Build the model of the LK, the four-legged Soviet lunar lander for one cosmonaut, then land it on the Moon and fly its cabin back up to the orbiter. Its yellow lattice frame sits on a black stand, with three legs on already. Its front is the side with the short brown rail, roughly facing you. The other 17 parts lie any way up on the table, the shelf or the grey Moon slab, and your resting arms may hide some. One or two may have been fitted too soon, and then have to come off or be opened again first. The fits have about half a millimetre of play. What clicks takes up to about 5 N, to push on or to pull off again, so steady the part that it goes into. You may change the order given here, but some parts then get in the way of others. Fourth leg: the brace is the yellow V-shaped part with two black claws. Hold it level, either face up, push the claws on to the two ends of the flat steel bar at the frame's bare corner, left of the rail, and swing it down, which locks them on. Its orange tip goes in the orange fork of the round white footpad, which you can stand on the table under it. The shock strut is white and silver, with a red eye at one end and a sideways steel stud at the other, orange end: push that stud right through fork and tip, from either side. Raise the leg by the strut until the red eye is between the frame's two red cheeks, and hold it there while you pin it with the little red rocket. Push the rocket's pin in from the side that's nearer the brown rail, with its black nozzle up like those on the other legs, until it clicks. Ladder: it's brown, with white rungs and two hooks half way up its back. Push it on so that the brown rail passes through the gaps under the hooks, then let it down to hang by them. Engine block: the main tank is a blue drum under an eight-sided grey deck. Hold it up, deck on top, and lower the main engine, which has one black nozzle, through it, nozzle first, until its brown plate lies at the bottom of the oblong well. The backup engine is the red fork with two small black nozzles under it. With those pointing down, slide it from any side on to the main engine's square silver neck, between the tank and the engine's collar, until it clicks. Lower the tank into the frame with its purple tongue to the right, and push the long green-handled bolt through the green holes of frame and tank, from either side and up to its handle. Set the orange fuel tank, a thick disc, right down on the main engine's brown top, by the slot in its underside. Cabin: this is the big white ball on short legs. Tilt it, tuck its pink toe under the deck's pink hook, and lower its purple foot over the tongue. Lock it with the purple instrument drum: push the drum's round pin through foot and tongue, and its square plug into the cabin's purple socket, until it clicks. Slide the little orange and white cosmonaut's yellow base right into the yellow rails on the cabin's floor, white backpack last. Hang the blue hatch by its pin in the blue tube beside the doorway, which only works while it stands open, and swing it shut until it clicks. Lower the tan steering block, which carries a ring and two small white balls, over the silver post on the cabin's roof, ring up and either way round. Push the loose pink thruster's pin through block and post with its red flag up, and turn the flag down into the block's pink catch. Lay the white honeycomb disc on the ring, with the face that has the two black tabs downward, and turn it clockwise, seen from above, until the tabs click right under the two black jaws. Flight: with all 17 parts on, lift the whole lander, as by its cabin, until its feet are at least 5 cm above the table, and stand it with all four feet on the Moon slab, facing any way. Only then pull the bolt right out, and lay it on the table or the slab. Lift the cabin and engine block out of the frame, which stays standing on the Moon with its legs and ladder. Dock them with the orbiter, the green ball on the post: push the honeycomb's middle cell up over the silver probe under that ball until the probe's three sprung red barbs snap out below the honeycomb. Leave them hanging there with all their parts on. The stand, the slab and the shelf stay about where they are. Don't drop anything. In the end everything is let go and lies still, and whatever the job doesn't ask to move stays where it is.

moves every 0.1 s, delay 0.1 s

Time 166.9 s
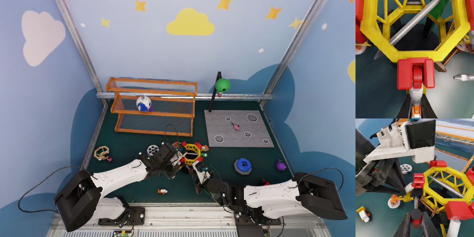C550 R520686324441533573577499563014 L504697332546582534562497422013

R498495501
R498495501
R498496500
R498496500
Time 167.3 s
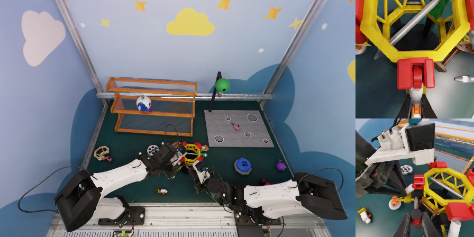C550 R519685324440532573578500563014 L504697332546582534562497422013

R498496500
R498496500
R499496501
R498496500
R498496500
R499496501
R499496501
R497496503
R495496506500499501490
R494496508
R494497509
R494498506
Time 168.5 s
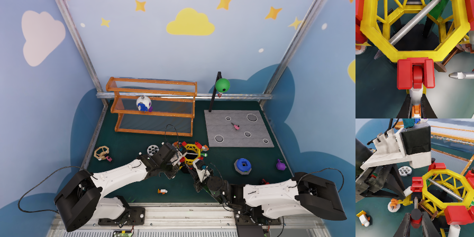C550 R519685326441532574578501562014 L504697332546582534562497422013

R495498506
R495498507
R495498506
R496498504
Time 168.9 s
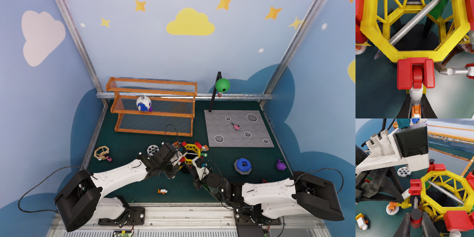C550 R519685328441533573578502562014 L504697332546582534562497422013

R496497501
R497497501
R497497501
R497497501
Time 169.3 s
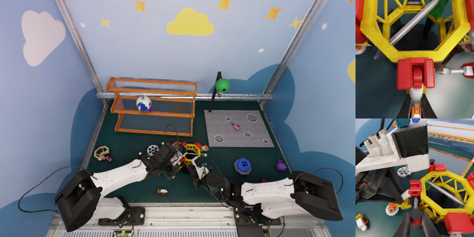C550 R518685328440533573578502563014 L504697332546582534562497422013

R497497501
R497497501
R497497501
R497497501
R497497501
R498498501
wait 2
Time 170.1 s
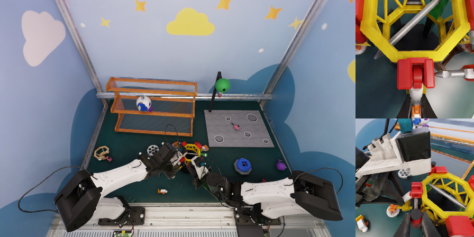C550 R518684328439532573577501564014 L504697332546582534562497422013

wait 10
R498500502
R497500503
R496499505
R495498505500500500490
